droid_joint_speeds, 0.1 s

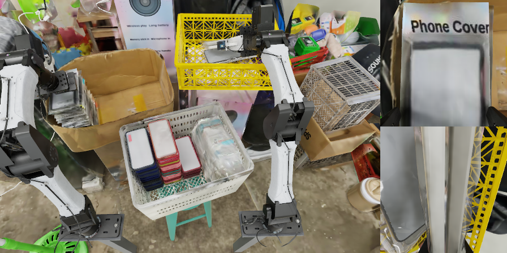R joints 6 129 143 -49 -5 -94, 602 -234 993, 81 17 -57, 55 11 82, 25. L joints 15 102 109 -69 0 -2, 409 422 936, 45 13 -88, 29 -96 1, 93. Camera -170 -26 1528, 57 -1 -82, -2 -100 0

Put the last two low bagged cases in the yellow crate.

[0.00, -0.01, -0.01, 0.01, 0.00, 0.00, 0.84, 0.00, 0.02, -0.05, -0.02, 0.00, 0.00, 0.00]
